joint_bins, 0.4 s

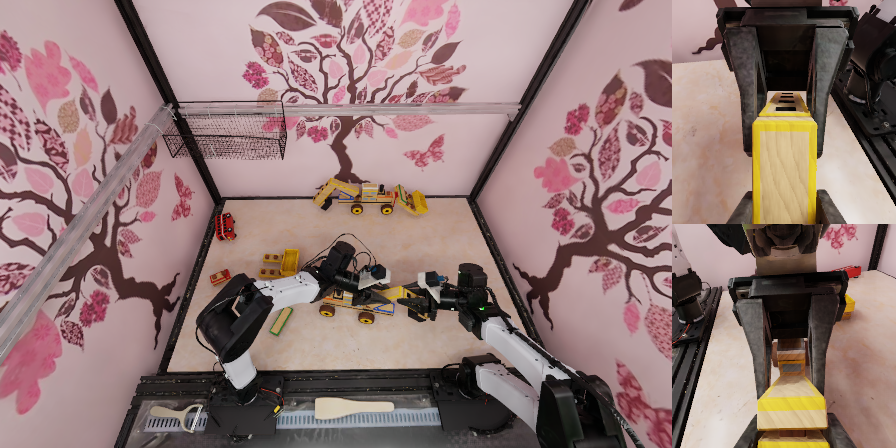R joints 5 56 19 4 -69 -30, 201 -132 169, 22 96 -20, 97 -23 -3, 31. L joints -44 99 55 11 53 27, 211 -88 154, -19 -92 -35, -98 20 1, 31. Camera -123 63 887, 63 -1 -77, -2 -100 0

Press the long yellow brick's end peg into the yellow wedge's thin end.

127 137 132 115 121 111 49 128 128 128 129 127 127 49
